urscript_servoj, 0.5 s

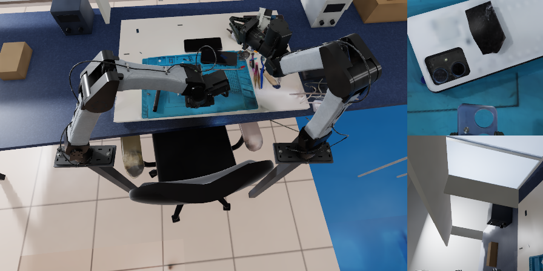R joints 26 98 45 55 -17 78, 413 -140 233, 72 69 3, 17 -13 -98, 23. L joints -72 126 98 -51 -24 -74, 206 -23 54, 44 -5 -90, 5 -100 8, 26. Camera -281 -17 815, 40 -2 -91, -2 -100 1
servoj([0.4621, 1.7103, 0.7774, 0.9671, -0.2996, 1.3691]) # right
rq_move(190) # right
servoj([-1.2620, 2.1969, 1.7166, -0.8866, -0.4119, -1.2867]) # left
rq_move(182) # left

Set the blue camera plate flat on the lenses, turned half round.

rq_move(189) # right
servoj([-1.2212, 2.0287, 1.5112, -0.7033, -0.3411, -0.9315]) # left
rq_move(199) # left
